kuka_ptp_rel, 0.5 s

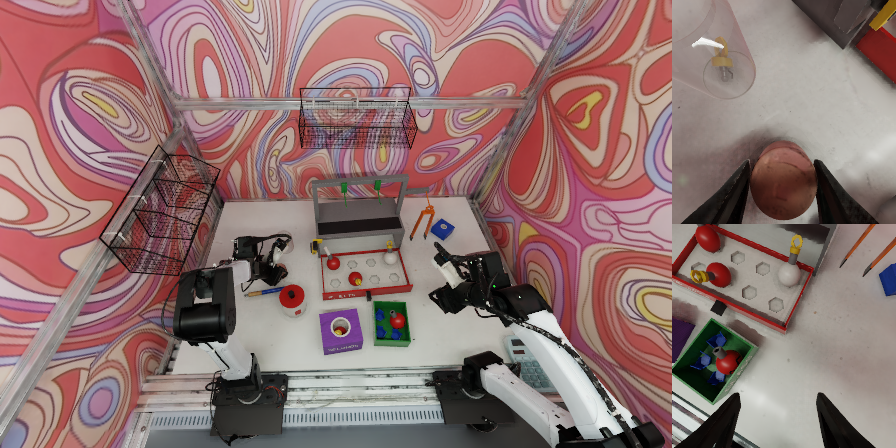R joints 13 47 47 -56 -8 -14, 206 -231 175, 49 27 -83, 49 -87 1, 63. L joints 4 98 47 -9 22 35, 370 269 30, 47 -36 -81, -60 -80 1, 55. Camera -140 69 891, 64 -1 -77, -2 -100 -1

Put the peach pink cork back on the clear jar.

R: GRIP(64.6)
L: PTP_REL {A1 -0.02, A2 0.20, A3 0.01, A4 0.06, A5 -0.01, A6 -0.02}
L: GRIP(46.7)
